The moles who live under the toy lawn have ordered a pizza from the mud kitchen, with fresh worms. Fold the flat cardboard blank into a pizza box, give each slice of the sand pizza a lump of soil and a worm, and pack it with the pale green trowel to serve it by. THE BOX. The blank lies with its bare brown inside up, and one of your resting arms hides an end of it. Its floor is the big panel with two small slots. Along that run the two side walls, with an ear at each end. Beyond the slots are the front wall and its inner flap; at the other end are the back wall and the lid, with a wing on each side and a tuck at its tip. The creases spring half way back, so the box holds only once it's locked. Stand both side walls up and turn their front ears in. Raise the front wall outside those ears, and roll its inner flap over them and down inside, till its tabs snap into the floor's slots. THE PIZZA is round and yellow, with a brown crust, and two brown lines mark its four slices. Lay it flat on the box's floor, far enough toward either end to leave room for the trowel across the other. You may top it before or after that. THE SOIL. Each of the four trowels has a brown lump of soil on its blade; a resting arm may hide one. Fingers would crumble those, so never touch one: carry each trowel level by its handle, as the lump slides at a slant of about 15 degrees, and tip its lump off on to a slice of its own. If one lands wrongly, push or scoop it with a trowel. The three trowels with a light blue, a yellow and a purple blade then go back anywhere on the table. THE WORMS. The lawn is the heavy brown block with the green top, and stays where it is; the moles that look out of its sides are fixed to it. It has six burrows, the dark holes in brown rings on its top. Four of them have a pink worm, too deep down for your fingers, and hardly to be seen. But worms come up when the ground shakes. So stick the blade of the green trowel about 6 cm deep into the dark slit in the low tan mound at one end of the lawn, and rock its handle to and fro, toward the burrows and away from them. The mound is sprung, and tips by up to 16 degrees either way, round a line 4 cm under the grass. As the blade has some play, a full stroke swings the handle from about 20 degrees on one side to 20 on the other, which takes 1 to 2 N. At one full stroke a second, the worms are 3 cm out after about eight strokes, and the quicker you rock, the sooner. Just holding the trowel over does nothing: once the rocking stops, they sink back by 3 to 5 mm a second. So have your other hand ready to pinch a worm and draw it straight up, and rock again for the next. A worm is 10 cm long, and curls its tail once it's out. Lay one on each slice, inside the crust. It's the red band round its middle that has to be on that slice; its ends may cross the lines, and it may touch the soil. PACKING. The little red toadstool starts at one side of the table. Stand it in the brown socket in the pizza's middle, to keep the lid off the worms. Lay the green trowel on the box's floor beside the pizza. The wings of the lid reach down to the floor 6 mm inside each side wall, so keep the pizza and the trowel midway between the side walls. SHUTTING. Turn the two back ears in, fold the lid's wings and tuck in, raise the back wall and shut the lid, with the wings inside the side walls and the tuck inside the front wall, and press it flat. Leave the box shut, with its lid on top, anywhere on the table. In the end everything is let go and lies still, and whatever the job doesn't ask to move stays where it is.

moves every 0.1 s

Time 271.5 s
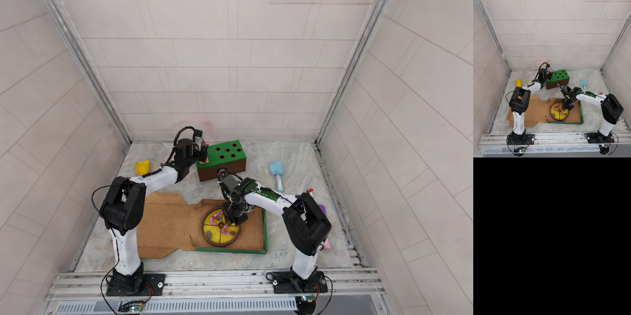C550 R498716330469593481443498582012 L467676423537532587407504537030

R500500500
hold
R501501502
hold
R500500501
R500500500
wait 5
R507511500499500496500
R514522500498500493500
R514522500498500493500
R513522499498500493500
R513521498498499492500
R513521498498499492500
R514521498498500492500
R513521499498500493500
R513521499498500493500
R513521498498500492500
R513520498497500492500
R513520498497500492500
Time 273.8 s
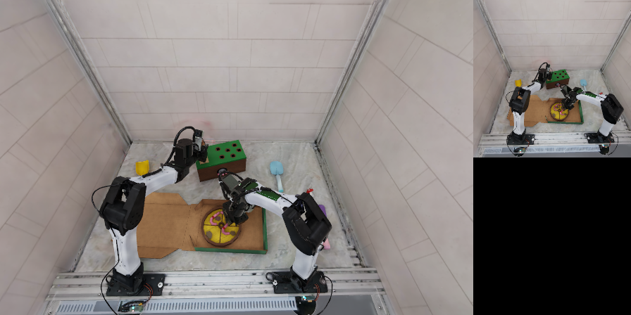C550 R498716331469593482444497583012 L467676423537532587407504537030

R513520498498500493500
R513520499498500493500
R513520499498500493500
R513520498498500492500
R512520498498499492500
R500500500500500500500
hold
hold
hold
hold
hold
R500500500
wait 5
R500494500497501499500
R501488500494503498500
R502490499488506496500
R503496496482508494500
R506504491476509492500
